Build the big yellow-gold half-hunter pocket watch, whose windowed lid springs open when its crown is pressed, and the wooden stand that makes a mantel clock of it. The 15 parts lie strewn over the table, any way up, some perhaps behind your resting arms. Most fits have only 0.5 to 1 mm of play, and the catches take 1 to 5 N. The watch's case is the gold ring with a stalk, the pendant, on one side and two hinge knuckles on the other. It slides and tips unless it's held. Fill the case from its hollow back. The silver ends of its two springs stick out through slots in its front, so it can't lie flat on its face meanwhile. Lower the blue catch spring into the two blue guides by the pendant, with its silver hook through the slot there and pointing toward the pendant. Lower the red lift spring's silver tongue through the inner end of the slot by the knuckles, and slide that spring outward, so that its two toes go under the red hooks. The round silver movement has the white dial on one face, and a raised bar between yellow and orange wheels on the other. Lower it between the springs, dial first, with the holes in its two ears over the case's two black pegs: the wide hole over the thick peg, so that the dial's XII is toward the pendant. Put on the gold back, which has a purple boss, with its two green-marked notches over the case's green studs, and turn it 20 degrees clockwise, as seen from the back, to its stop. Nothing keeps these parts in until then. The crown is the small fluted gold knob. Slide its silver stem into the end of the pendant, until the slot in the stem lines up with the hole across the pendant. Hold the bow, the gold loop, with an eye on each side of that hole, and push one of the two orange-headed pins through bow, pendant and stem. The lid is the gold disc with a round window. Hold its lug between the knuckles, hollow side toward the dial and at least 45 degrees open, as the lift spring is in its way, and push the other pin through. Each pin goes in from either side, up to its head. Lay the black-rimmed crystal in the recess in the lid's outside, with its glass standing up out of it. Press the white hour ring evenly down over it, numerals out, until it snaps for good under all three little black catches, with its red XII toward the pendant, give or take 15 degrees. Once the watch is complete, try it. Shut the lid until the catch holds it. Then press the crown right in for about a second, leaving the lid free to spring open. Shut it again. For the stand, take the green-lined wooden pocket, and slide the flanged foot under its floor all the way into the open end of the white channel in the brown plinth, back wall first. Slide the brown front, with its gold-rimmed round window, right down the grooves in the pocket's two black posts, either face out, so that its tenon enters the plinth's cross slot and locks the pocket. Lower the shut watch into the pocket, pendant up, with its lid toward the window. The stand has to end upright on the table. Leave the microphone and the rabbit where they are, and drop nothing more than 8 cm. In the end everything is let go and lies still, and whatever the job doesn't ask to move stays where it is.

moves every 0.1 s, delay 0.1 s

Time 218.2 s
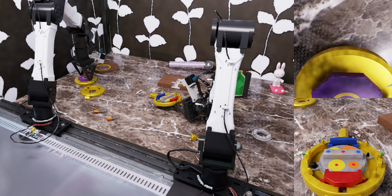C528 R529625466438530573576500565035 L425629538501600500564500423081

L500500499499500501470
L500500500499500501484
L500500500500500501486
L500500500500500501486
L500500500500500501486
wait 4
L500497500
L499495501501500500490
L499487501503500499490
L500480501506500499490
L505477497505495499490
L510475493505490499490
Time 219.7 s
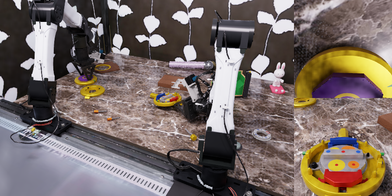C528 R529625466438530573576500565035 L425629538501600500564500423066

L513475491505486498490
L516477488504484498490
L523479483502482498490
L530481479501481498490
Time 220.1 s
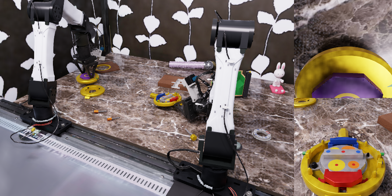C528 R529625466438530573576500565035 L429625535501600502572501431066

L536482475500481497490
L537483473500481497490
L536483474500480497490
L535483475500480497490
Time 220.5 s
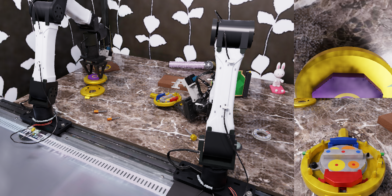C528 R529625466438530573576500565035 L440623528501600500581499441066

L536483475499479496490
L537483474499479496490
L537482475499479496490
L538481475500479495490
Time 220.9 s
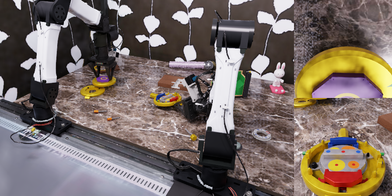C528 R529625466438530573576500565035 L452623520500600496589498455066

L539479477500479495490
L539478479500480494490
L541477480501480494490
L541479479500479494490
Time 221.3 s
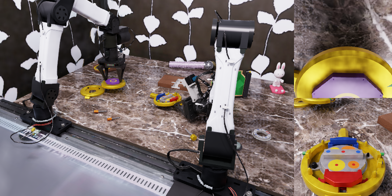C528 R529625466438530573576500565035 L463621511502600494595497469066

L539481479499480495490
L539482478498480496490
L539484478497479496490
L538488477497480497490
